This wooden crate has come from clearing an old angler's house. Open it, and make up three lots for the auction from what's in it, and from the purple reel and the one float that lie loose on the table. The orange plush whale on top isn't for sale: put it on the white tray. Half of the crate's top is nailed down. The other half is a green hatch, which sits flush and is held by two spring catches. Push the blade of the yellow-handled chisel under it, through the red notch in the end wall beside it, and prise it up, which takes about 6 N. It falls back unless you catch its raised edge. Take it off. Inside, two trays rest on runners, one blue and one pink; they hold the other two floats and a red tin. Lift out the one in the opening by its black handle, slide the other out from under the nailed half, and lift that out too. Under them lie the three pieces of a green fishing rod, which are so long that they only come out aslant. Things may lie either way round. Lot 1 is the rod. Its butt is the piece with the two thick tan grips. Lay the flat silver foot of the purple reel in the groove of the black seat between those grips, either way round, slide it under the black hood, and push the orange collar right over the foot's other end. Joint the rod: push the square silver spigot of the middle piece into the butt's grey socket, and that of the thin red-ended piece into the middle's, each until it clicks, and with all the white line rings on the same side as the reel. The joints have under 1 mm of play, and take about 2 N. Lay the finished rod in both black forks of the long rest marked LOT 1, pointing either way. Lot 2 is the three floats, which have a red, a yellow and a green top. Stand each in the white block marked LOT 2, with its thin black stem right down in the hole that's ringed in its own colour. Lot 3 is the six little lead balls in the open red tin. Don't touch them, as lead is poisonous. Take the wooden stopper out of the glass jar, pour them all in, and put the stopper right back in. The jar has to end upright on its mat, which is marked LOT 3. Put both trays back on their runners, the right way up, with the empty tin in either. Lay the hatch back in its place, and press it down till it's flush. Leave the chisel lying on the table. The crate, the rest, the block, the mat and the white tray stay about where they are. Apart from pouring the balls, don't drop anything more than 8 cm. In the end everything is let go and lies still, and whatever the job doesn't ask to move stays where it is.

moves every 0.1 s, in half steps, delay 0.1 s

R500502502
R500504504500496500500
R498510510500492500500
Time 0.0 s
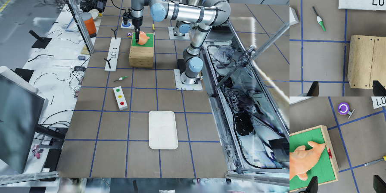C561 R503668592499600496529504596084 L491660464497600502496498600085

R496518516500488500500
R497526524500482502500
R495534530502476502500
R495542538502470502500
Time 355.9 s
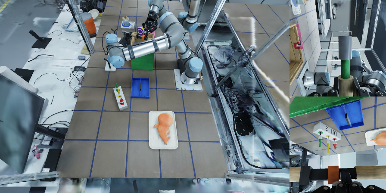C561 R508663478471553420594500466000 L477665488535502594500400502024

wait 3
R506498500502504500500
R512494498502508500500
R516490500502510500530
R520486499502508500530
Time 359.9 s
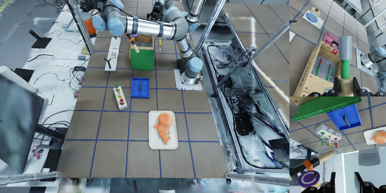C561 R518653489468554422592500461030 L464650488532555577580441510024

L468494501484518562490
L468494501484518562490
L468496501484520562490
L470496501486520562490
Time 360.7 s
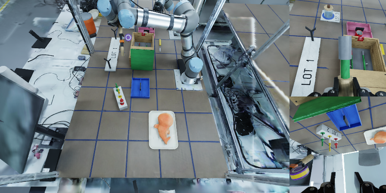C561 R518653489468554422592500461030 L457649488508575565599489500024

L468498501484518562490
L468498501484518562490
L468498501486518562490
L470496501486518562490
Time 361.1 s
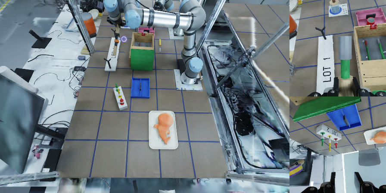C561 R518653489468554422592500461030 L453649487493579560599515492024

L470496501486518562490
L472496501486518560490
L478496501487514548490
L480496501489514544490
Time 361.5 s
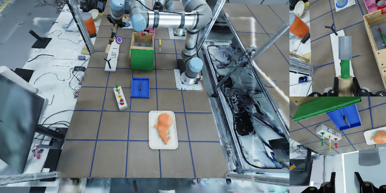C561 R518653489468554422592500461030 L449649487476579557591539483024

L480496501489512542490
L482498500489512540490
L482498500491512538490
L482498500491512536490
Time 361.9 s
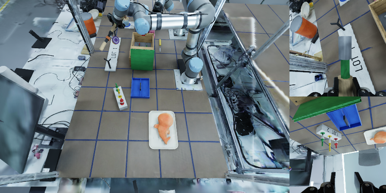C561 R518653489468554422592500461030 L446649487466576555581553477024

L484498500491510534490
L486496502493510530490
L490496502495508524490
L490496502495506522490
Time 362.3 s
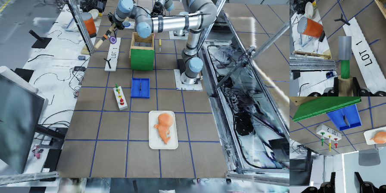C561 R518653489468554422592500461030 L444649487457573554572563471024

L490496502495506520490
L490496500495506520490
L492498502495506520490
L492498502496506518490
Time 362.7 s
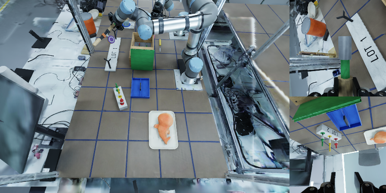C561 R518653489468554422592500461030 L443649487453570553565569468024

L492498502496506518490
L492496502496506516490
L492496500496506516490
L492496500496506516490
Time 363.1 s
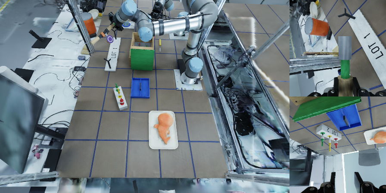C561 R518653489468554422592500461030 L442649487449567553560572465024

L492496500496504518490
L492498498496504518490
L492498498494504518490
L492498498496504518490
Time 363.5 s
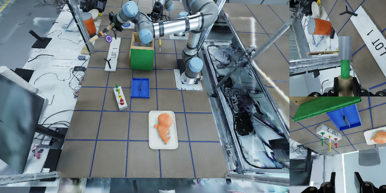C561 R518653489468554422592500461030 L441649488445565553554576463024

L494498500496504512490
L496498500498502508490
hold
hold
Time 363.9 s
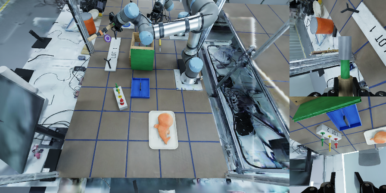C561 R518653489468554422592500461030 L440649487443562553549578461024

hold
hold
hold
R494508502502500500500
